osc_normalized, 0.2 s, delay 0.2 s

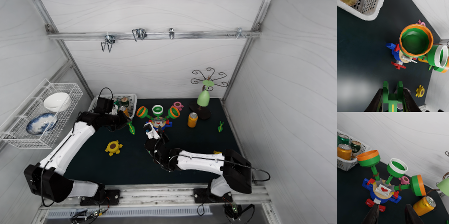R 280 -3 252, 98 13 -17, 19 -90 40, 35. L 337 165 248, 50 -41 -76, 28 -76 59, 25. Camera -135 -60 882, 65 -1 -76, -2 -100 0

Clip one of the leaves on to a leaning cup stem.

[-0.122, 0.159, -0.027, 0.500, 0.017, 0.093, 0.22, -0.003, 0.002, -0.006, 0.006, 0.002, 0.003, 1.00]
